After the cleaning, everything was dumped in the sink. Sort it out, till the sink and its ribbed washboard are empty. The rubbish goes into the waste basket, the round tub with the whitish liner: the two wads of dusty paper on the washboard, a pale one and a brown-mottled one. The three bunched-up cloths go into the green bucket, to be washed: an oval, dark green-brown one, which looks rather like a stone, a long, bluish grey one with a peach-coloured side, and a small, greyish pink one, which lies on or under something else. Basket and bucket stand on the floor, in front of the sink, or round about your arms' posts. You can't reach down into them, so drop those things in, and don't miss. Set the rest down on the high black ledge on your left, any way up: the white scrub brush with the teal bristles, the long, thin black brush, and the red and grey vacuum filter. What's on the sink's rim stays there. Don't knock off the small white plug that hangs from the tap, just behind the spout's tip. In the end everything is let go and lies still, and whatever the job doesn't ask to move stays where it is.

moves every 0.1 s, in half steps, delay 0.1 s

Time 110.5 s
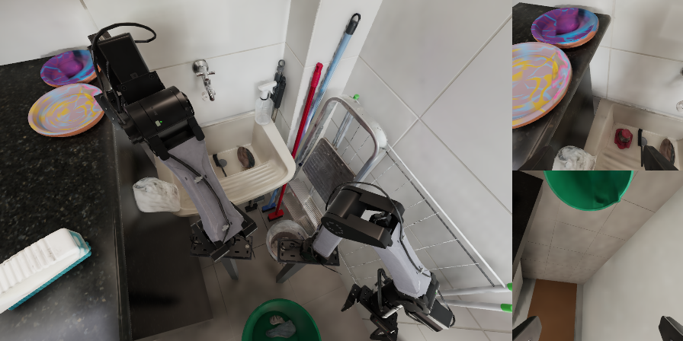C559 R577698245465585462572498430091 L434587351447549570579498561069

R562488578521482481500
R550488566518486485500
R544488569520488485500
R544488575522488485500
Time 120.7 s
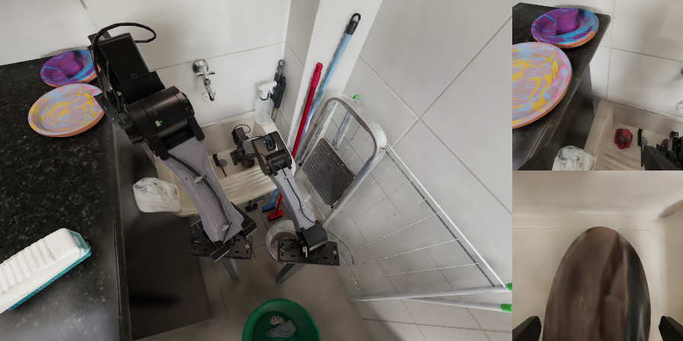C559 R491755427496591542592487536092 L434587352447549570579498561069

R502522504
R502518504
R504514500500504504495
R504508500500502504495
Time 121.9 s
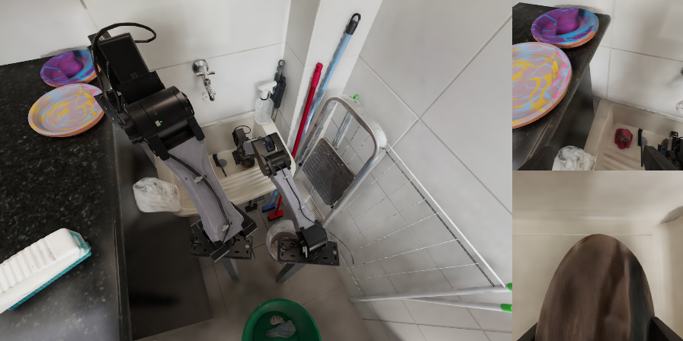C559 R491757428495590543593488535071 L434587352447549570579498561069

R500506492496500500493
R502506492498500500493
R500506492498500500493
R500506492498500498493
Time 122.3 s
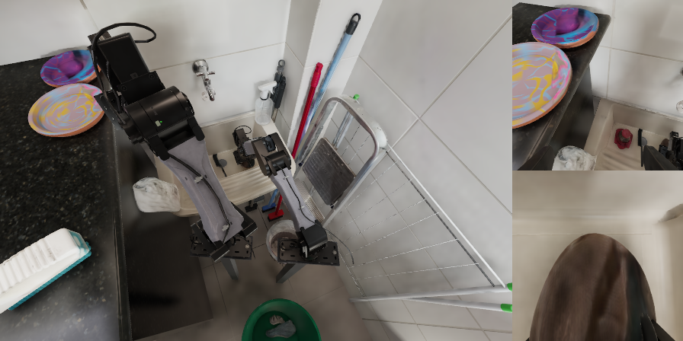C559 R491757428495590543593489535062 L434587352447549570579498561069

R500504494498500498493
R500504494498500498495
R500504494498498498495
R500504494498498498506
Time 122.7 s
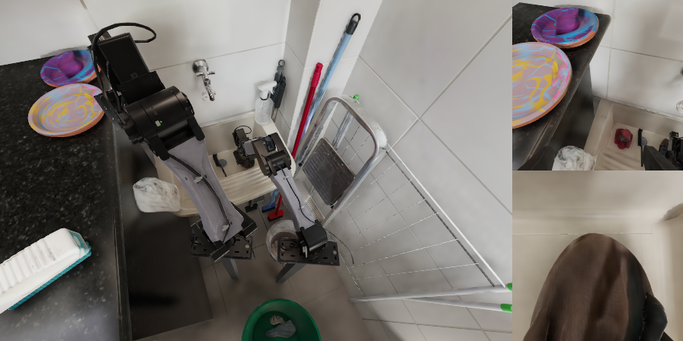C559 R491757428495590543593489534061 L434587352447549570579498561069

R500504494
R500504494
R500504494
R500504494
R502504494
R502504496
R502504496
R502504496
R502504496
R502504496
R502504496
R502504496
R504454490
R506404486
R513358478
R502358500
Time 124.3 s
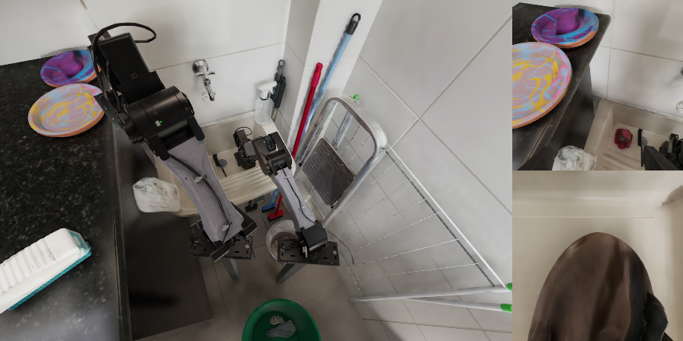C559 R493757423497592538593489535061 L434587352447549570579498561069

R493318522514502506500
R485344538518502511500
R503330518516504509500
R499356524516504511500
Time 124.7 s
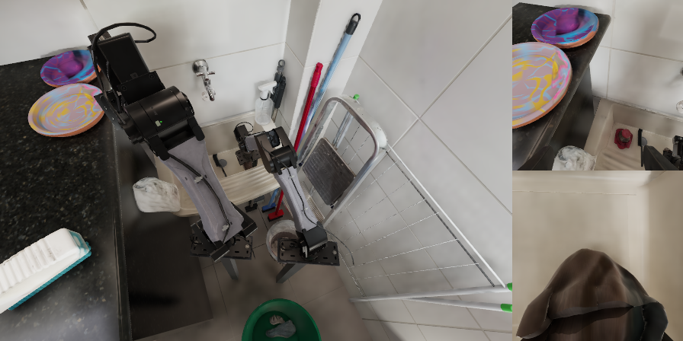C559 R496745418499594534592488536061 L434587352447549570579498561069

R514338512516506511500
R507360526518506511500
R505378532518506511500
R495398542520506511500
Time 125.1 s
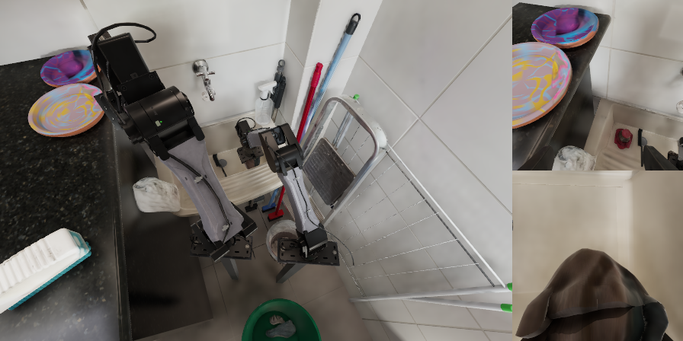C559 R498735414500595532593488536061 L434587352447549570579498561069

R491414540520504511500
R491414542520504511500
R489414542520504511500
R489416542520504511500
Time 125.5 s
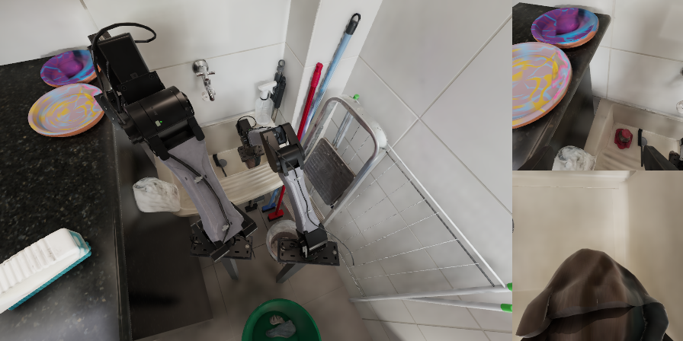C559 R499734414500595532593488536061 L434587352447549570579498561069

R489426538518504511500
R491448530514504508500
R491472520508502504500
R494490512
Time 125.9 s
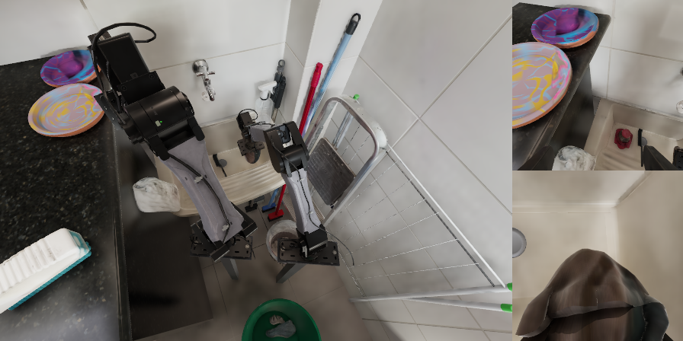C559 R498725418497592538593489534061 L434587352447549570579498561069

R494496510
R494498508
R496500506
R498504502
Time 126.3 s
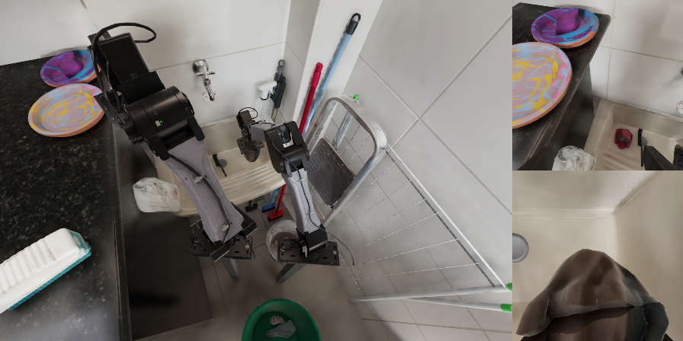C559 R498723419496592540594489533061 L434587352447549570579498561069

R498508498
R498508498
R500508498
R500508498
R500508498
R500508498
R500508498
R525480475496504500500
R548454449494506500500
R574432426490510500500
R591406421492512502500
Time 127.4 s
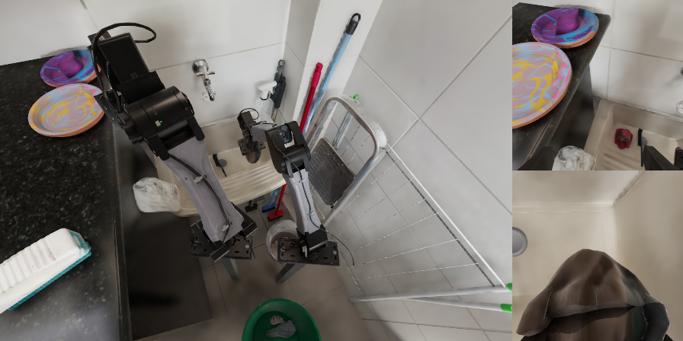C559 R501722415497593537594490533061 L434587352447549570579498561069

R596396423492514502500
R597408413488512500500
R589436407484510497500
R579458404480508497500
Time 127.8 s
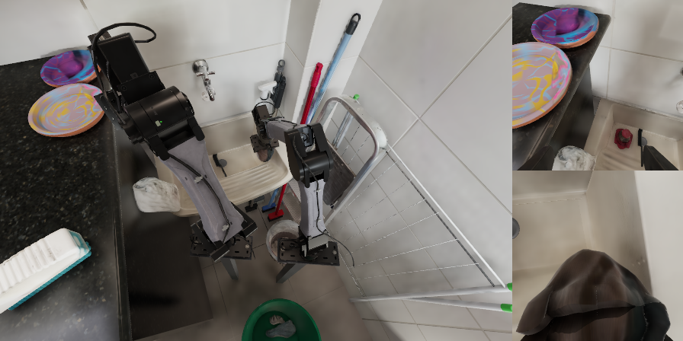C559 R514705408498592538596491525061 L434587352447549570579498561069

R573472404478506497500
R571476406480506497500
R573474406482506497500
R571474406482504497500
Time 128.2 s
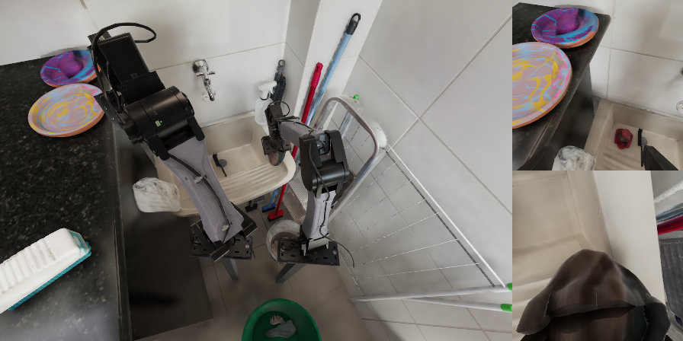C559 R525699398500594534598493519060 L434587352447549570579498561069

R571478406482504497500
R571486404482502497500
R571492400480502497500
R571496398480502497500
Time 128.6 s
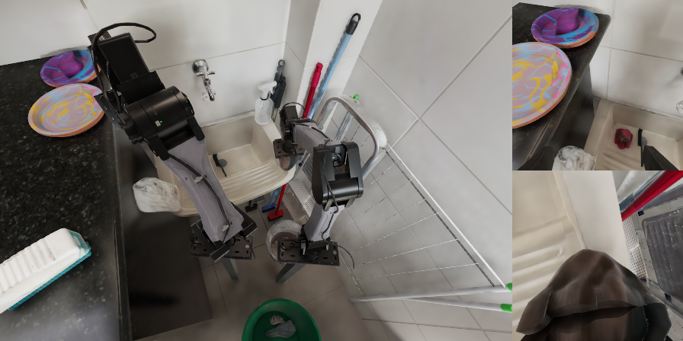C559 R536693389502595531599493514060 L434587352447549570579498561069

R569500400480502499500
R567502400480502499500
R565506398480502499500
R561510398480502499500
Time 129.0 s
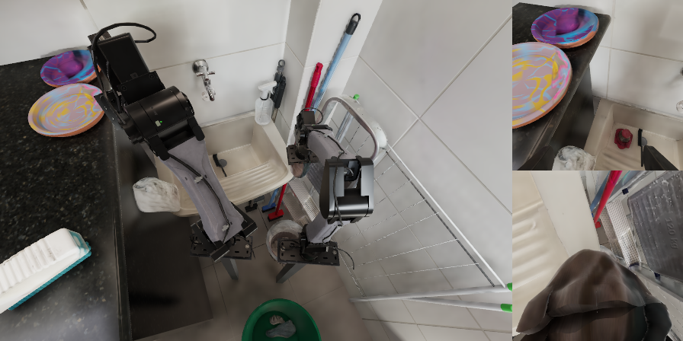C559 R548691379504596527599494508060 L434587352447549570579498561069

R559512396480502501500
R559514396480502501500
R557514396480500501500
R553514398480500501500
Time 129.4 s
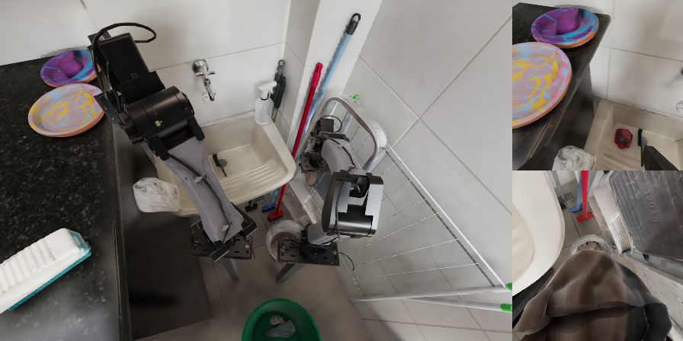C559 R560690368506597524600493501060 L434587352447549570579498561069

R551514398480498503500
R549514398478498505500
R547516397478498505500
R543518397480498505500
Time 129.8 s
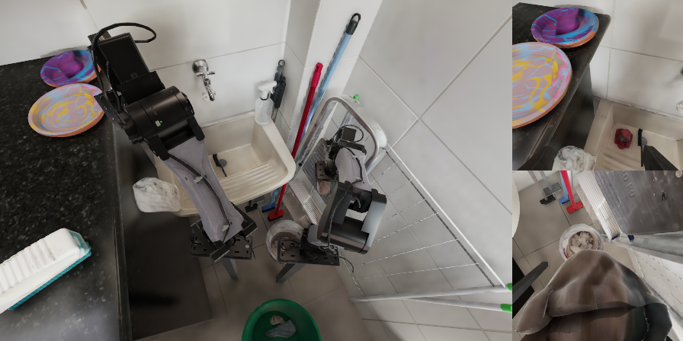C559 R572690358509598520600492495060 L434587352447549570579498561069

R539518397480498507500
R535516399480496509500
R533516401480496509500
R529518401482496511500
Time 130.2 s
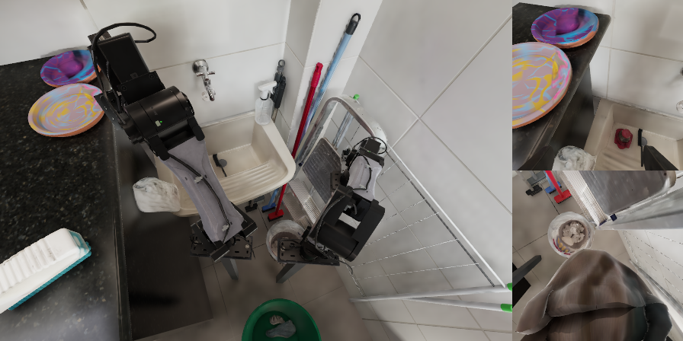C559 R584690346511598515599491488060 L434587352447549570579498561069

R525518401482498511500
R521518401482498513500
R515520402484498515500
R513520404484500515500
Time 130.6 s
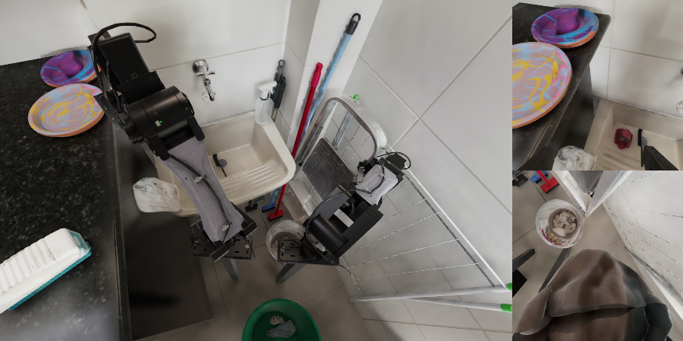C559 R595690334512599510598490482060 L434587352447549570579498561069

R509524404483502517500
R505526404483504519500
R503528404483506521500
R493528402481508523500
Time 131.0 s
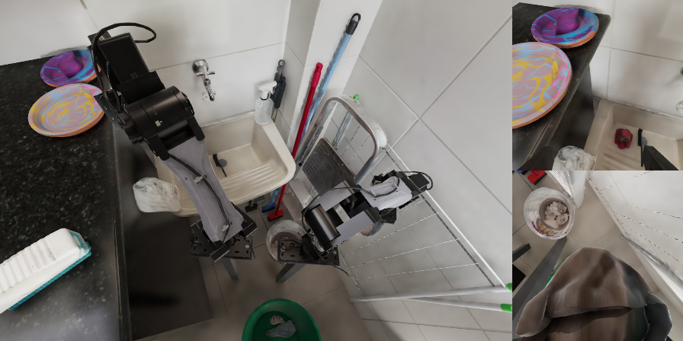C559 R603691320512599505596490474060 L434587352447549570579498561069

R487526402481508523500
R483522401481510523500
R473518399479510523500
R465516399479510523500
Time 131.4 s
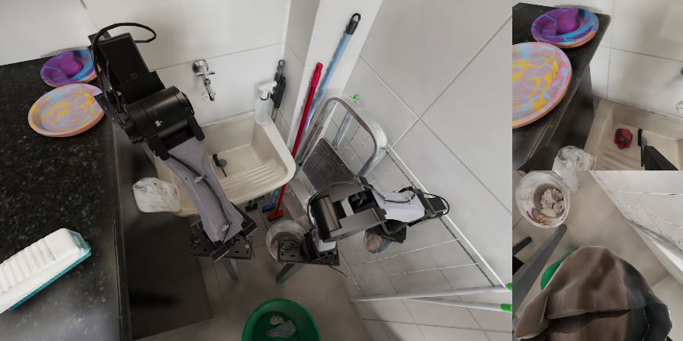C559 R606694306508600499593492463060 L434587352447549570579498561069

R459512399479510525500
R449512398479510527500
R443514400479510529500
R439512404479508529500
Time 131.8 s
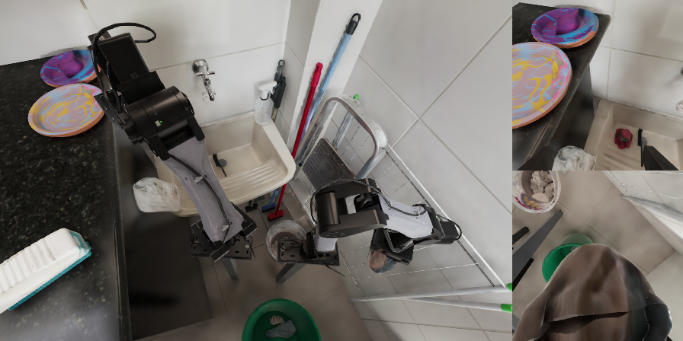C559 R606695290505599490588491453060 L434587352447549570579498561069

R433512408479508529500
R427512410479508531500
R423512412479508531500
R417514415481508535500
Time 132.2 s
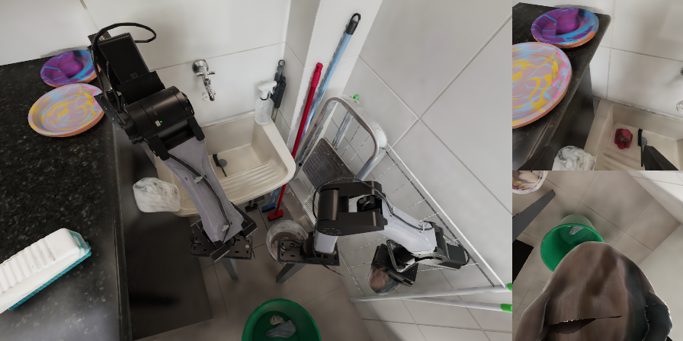C559 R603695275500598481583489445060 L434587352447549570579498561069

R411516419481510537500
R408520423483510537500
R404520427483510539500
R402520431485512540500
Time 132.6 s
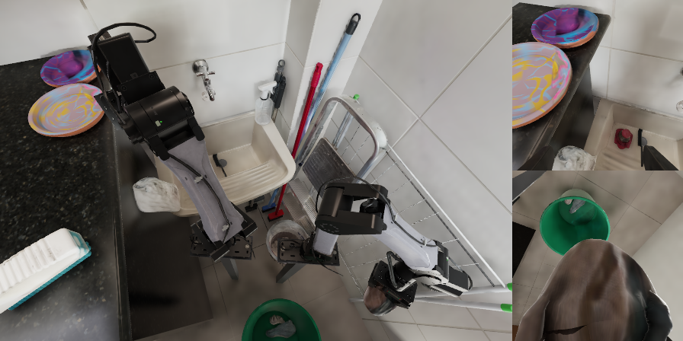C559 R595695261490595472577490437060 L434587352447549570579498561069

R404518433485512540500
R400518437485512540500
R398518441485512542500
R396516445485514542500
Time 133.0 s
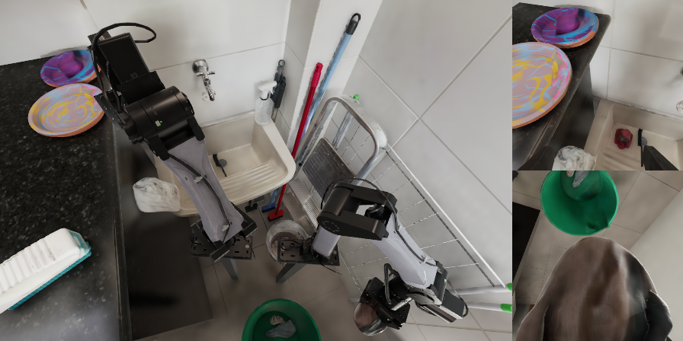C559 R585696249477591466570492430060 L434587352447549570579498561069

R394516447487514544500
R392514451487514544500
R389514452489514544500
R391512459489514544500
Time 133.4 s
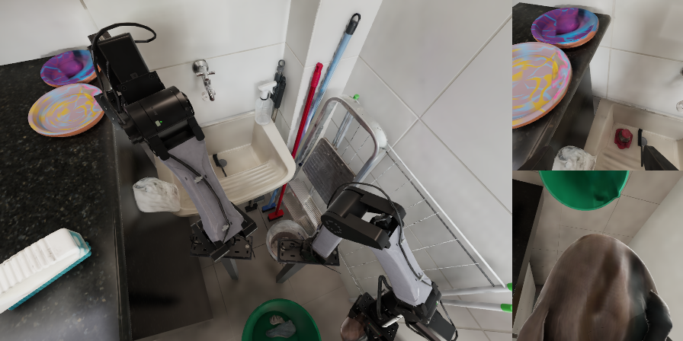C559 R573697239462585463562494422060 L434587352447549570579498561069

R399510463491514542500
R411508471493510540500
R423506480497508536500
R434506490499504532500
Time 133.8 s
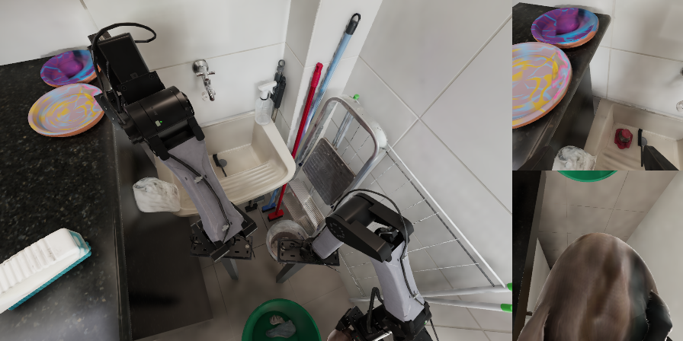C559 R562698231449577461554494416060 L434587352447549570579498561069

R440506496501504530500
R444506500503502530500
R446508504505502528500
R450508508505502528500
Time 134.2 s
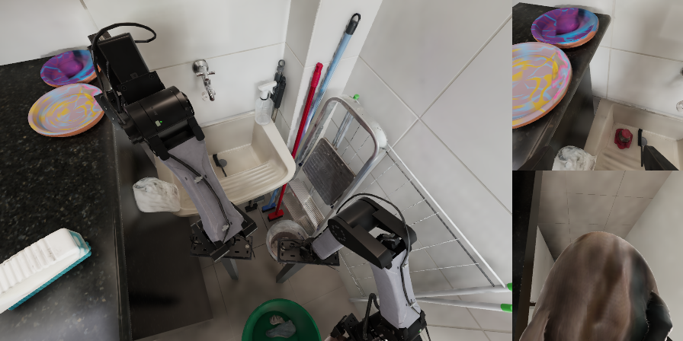C559 R557698227444573461551493414060 L434587352447549570579498561069

R452508510507502526500
R452510510507502526500
R452508510507504526500
R456508513507502524500
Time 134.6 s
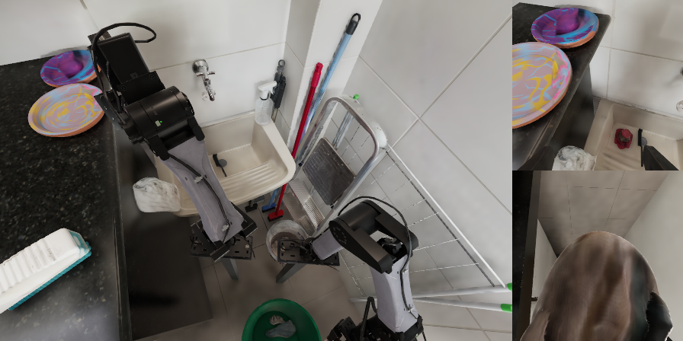C559 R554698225441570461549493413060 L434587352447549570579498561069

R461508517509500524500
R467506519509498522500
R467506521511498522500
R469508523511498520500
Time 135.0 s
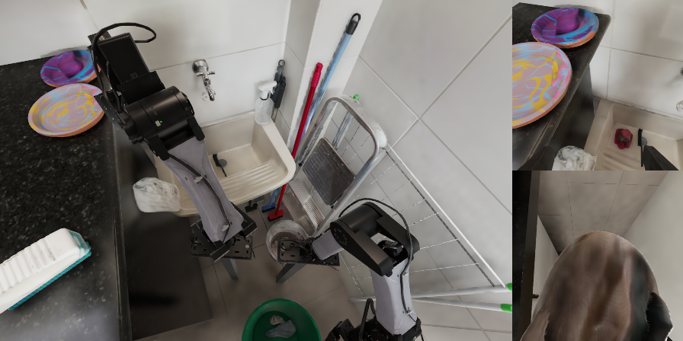C559 R553698224440569460548493413060 L434587352447549570579498561069

R469508523511500520500
R473506521509500518500
R480502513508500512500
R488498512506500508500
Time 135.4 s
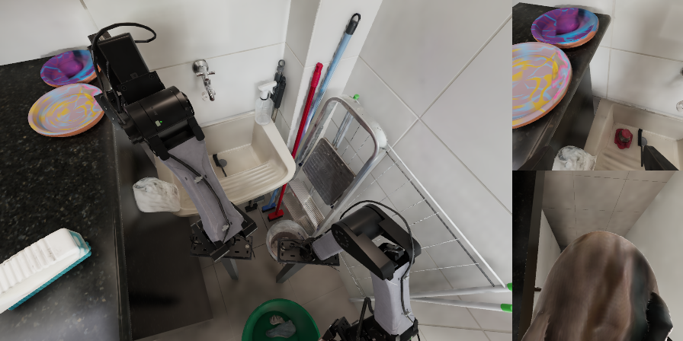C559 R550699226436566462549498413060 L434587352447549570579498561069

R492498508504500504500
R496500508
R498502508
R498500506
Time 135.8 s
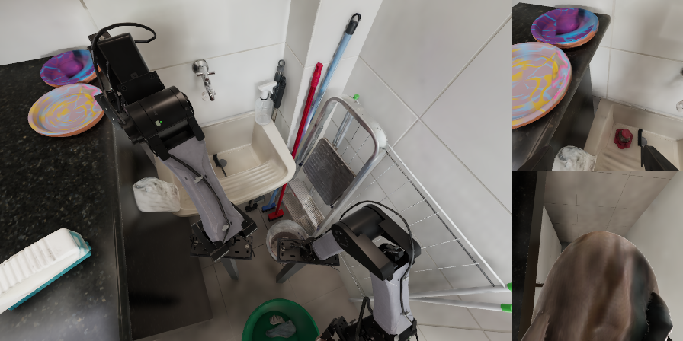C559 R549699226434565463549500413060 L434587352447549570579498561069

R500500504
hold
hold
hold
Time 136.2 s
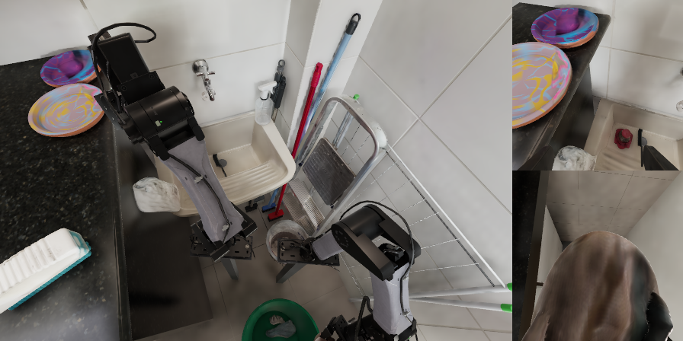C559 R549699227433565463549501413060 L434587352447549570579498561069

hold
hold
R502500500500500500533
R502500500500500500533
R502500500500500500519
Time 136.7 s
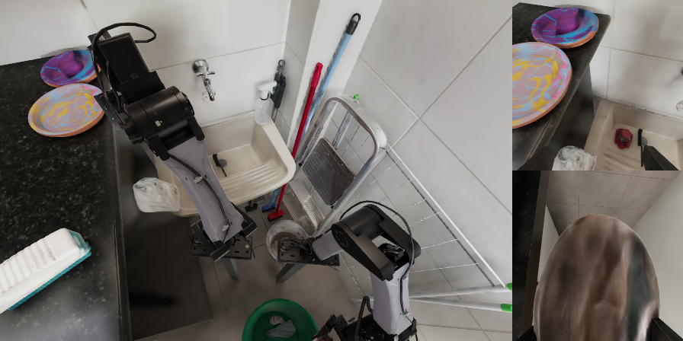C559 R549699227433565464549501413082 L434587352447549570579498561069

hold
hold
hold
hold
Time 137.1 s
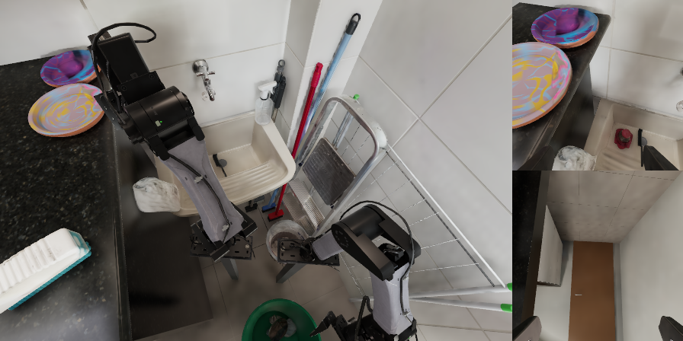C559 R549699227433565464549502413091 L434587352447549570579498561069

hold
hold
hold
hold
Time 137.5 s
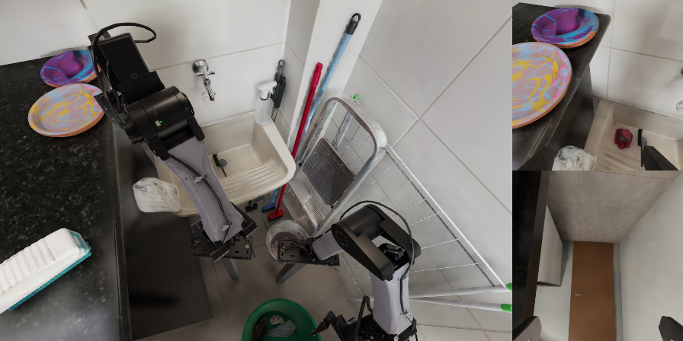C559 R549699227433565464549502413091 L434587352447549570579498561069

hold
R518500507504500488500 L500528510498502500500
R534502515511498478500 L501556522496504500500
R547502522517496471500 L503574530496506500500
R559498524517496463500 L499562534502504504500
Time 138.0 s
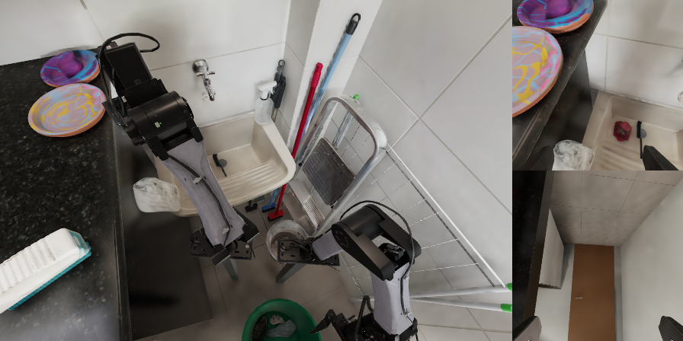C559 R550700229435568466549504413091 L435596353451554568581498559069

R563494526517496459500 L493552534508502506500
R565494530517496459500 L491550536510500506500
R565496530519496459500 L491552536510500504506
R567498532521496459500 L491552538508500504506
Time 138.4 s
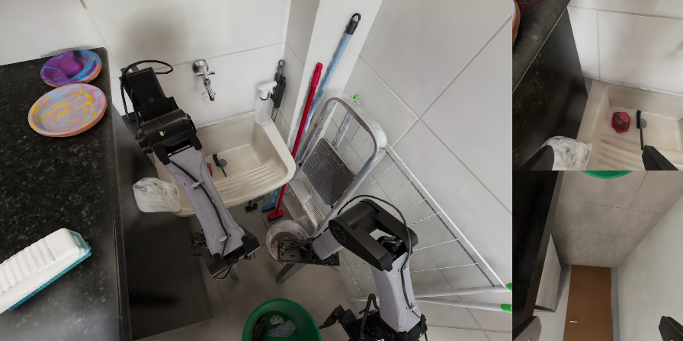C559 R557700232446579471552504415091 L436610358455558568583500555070

R567496532521498457500 L491554538508500504500
R569494532521498455500 L493556540508500504500
R571492532521496455500 L493556538508500502500
R571492532521496455500 L493554538508500502500
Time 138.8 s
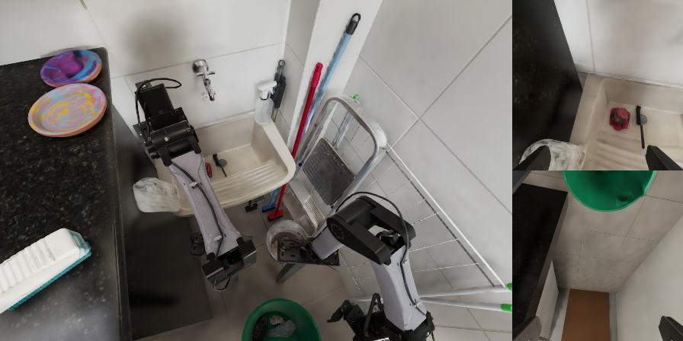C559 R564701236460589480553505415091 L436624363458561568585500553074

R573492534521494455500 L493554538508500502500
R575490534521494455500 L495558538508502502500
R575488532519494455500 L495558538508502502500
R561486524513494464500 L495558538508502502506
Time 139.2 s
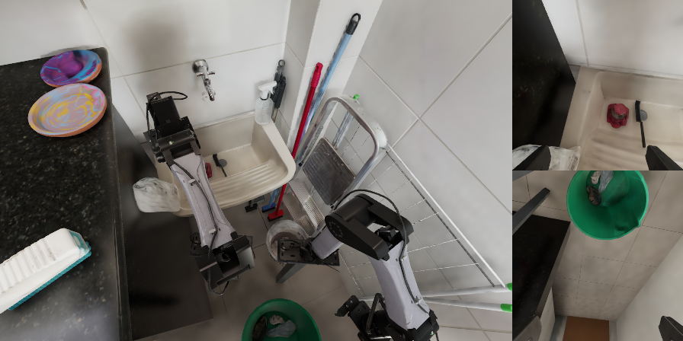C559 R572701241475596489554505416091 L436638368461563567586500550074

R546486513509494472500 L497556540508502502506
R534486507505494480500 L497558542508502502500
R528484503503496484500 L497564544508502502500
R526484501500496486500 L495570544506502500500
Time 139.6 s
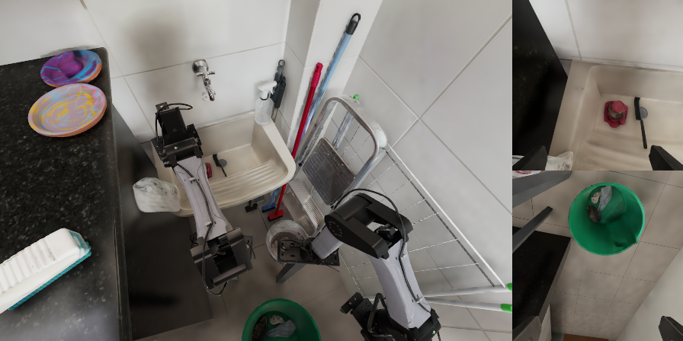C559 R575701243482598494555505416091 L437650372464564568588500548080

R524484499500496486500 L495572544504502500500
R520486499498496488500 L495570546504502500500
R514492500500496492500 L496570548504504500500
R508496502 L497570546504504500500
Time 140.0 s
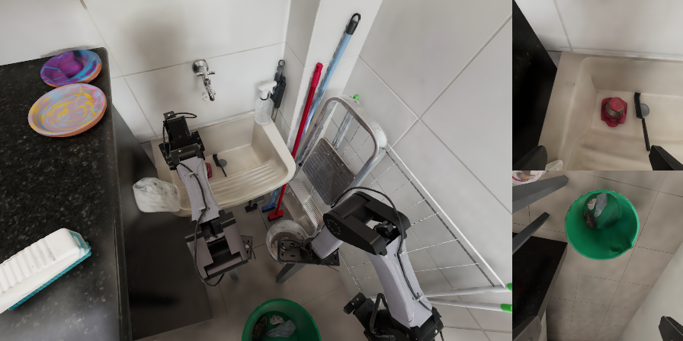C559 R578700243487599493556502417091 L437664377466567567589500545080

L497572546504504500505
L499572546506504500505
L500572548506506498500
L500572548506506498500
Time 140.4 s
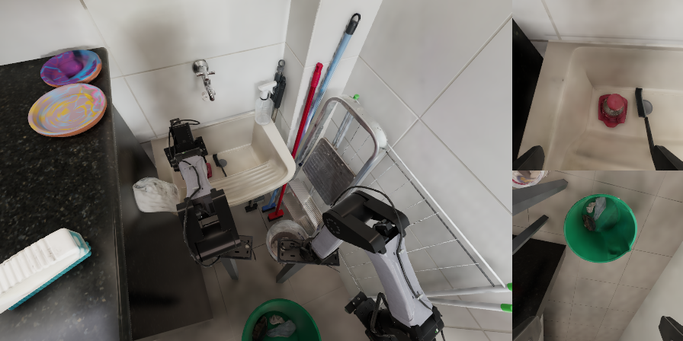C559 R579699243489599494557501418091 L437678382469569565590500543084

L500570548506506498500
L504570548506506498500
L506572548506506498500
L507574546506506498500
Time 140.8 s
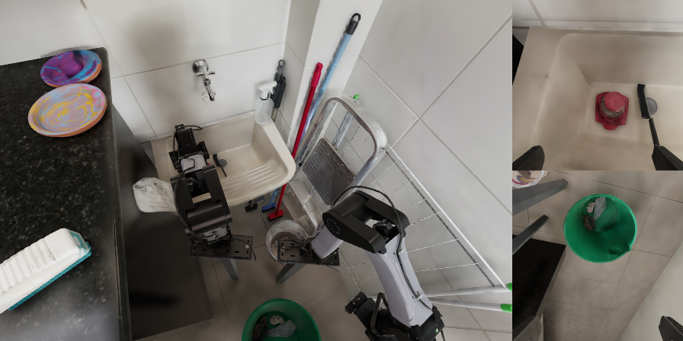C559 R579699243489599494557501418091 L436692387470571564591500542084

L507576546506506498500
L507576544506506498500
L507576546506506498500
L507570542506506498500
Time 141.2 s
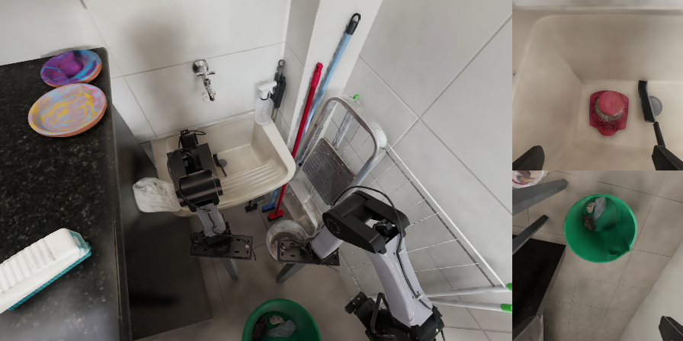C559 R579699243489599494557501418091 L437706393472573563592501540084

L507546534508504498500
L505532536510504498500
L505524538510504498500
L505532536508504498500
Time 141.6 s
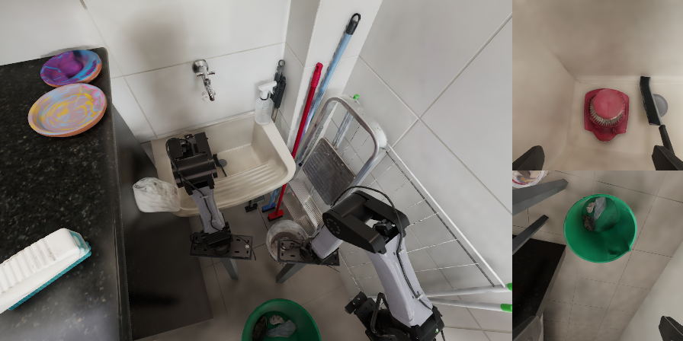C559 R579699243489599494557501418091 L437716395474573563592501538084

L505528536506504496500
L505518534508504498500
L503510532508504498500
L505512528508504498500
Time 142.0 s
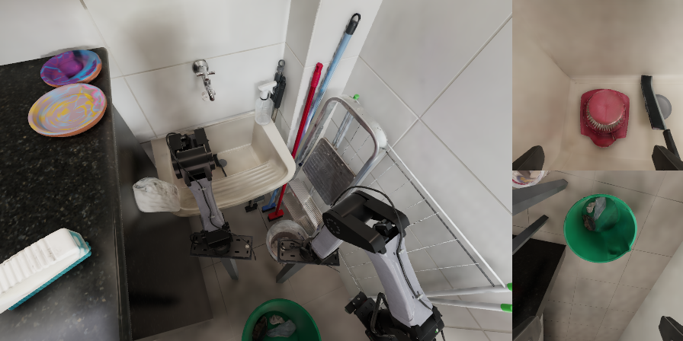C559 R579699243489599494557501418091 L437721398474574563593500537084

L505514526506502496500
L507516524504502496500
L507516524504504496500
L507514522504502496500
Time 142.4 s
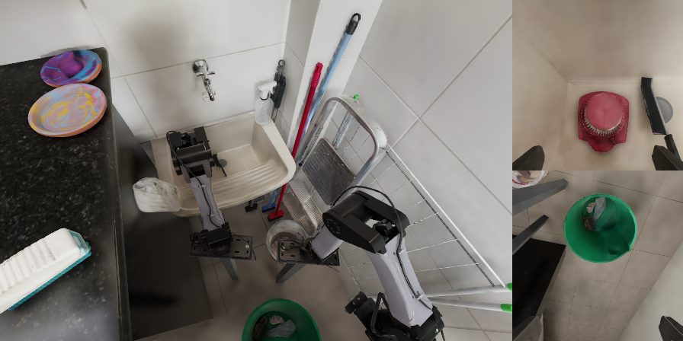C559 R579699243489599494557501418091 L437723399475573563593500537084

L505510518
L505506516
L505502516
L506502514
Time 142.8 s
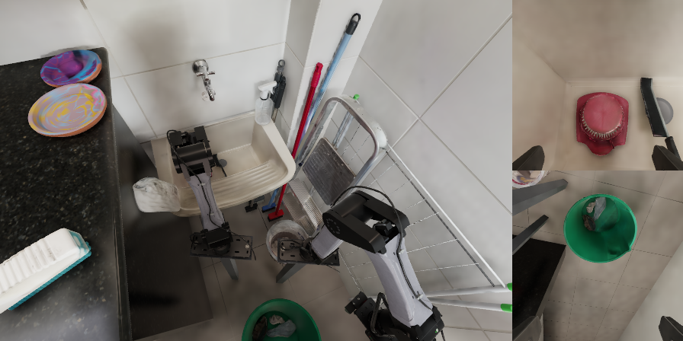C559 R579699243489599494557501418091 L437724400475573564593500537084

L506504514
L506504514
L506504512
L504502506
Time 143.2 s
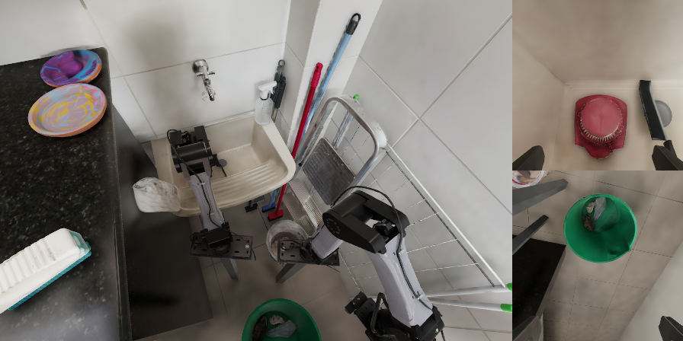C559 R579699243489599494557501418091 L437724401476573564593499537084

hold
hold
hold
hold
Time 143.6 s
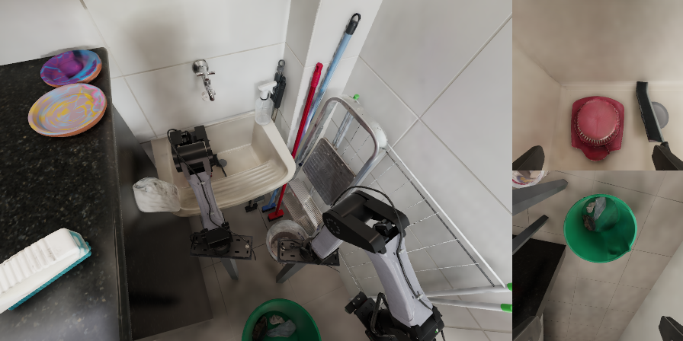C559 R579699243489599494557501418091 L438725402476572565593498536084

L494528510
L489556520
L489554516
L489552516
L487538522
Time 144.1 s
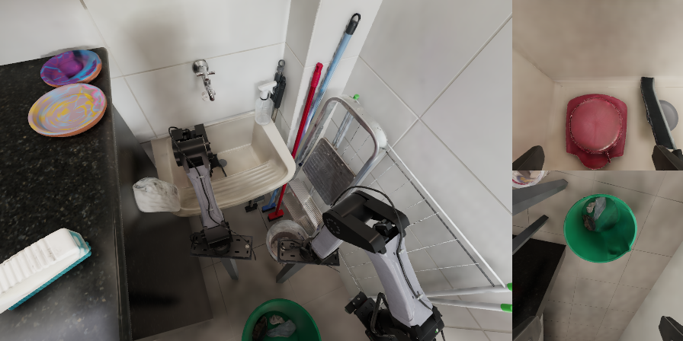C559 R579699243489599494557501418091 L438734403477574563593498536084

L485538528506500504500
L489528516
L492522510
L490518510
